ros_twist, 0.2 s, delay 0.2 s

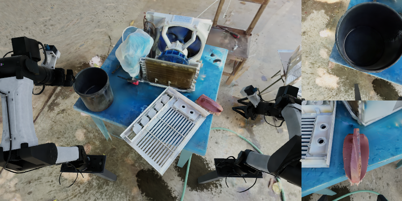R 260 -367 169, 48 59 -64, 77 -64 -1, 53. L 277 418 326, 50 1 -86, 0 -100 -2, 95. Camera -133 31 872, 50 2 -86, 3 -100 -1

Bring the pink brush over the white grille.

right_twist: {linear: {x: 0.028, y: 0.017, z: -0.059}, angular: {x: -0.01, y: 0.00, z: -0.03}}
right_gripper: {position: 0.053}
left_twist: {linear: {x: 0.000, y: 0.000, z: 0.000}, angular: {x: 0.00, y: 0.00, z: 0.00}}
left_gripper: {position: 0.095}
